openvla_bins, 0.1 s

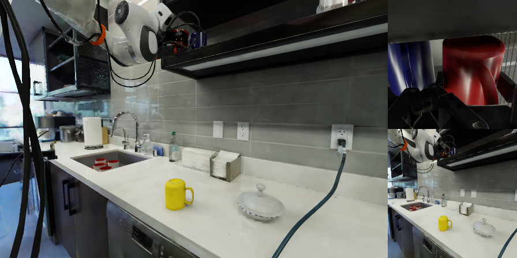R -69 -432 776, 45 -21 87, -89 -10 44, 70. Camera 359, 0 -100 -9

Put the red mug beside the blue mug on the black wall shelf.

130 132 133 128 128 127 84
